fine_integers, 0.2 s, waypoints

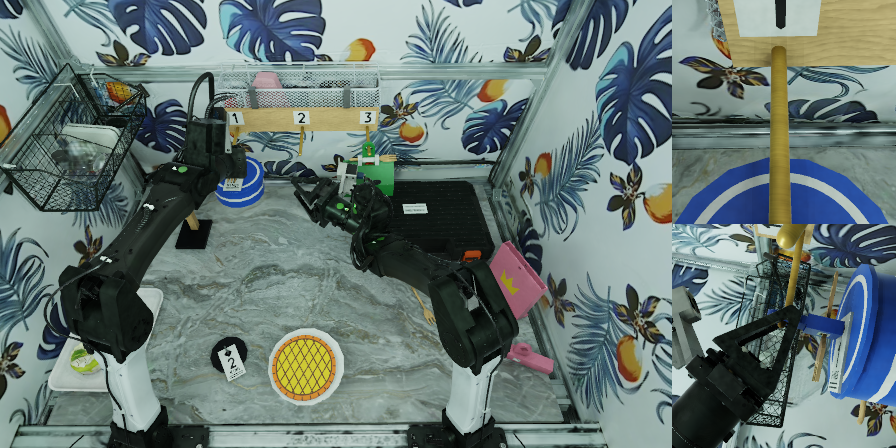R 458 21 294, 57 82 8, 18 -3 -98, 48. L 555 185 303, 86 0 -51, -1 -100 0, 30. Camera -127 -58 898, 63 0 -78, -1 -100 0
45777,2136,29357,-14872,3332,-6203,4754,55509,18516,30345,27269,-92,15580,3043

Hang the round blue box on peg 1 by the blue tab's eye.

45768,2136,29361,-14871,3331,-6201,4812,57337,18472,29292,27377,-234,15404,2343
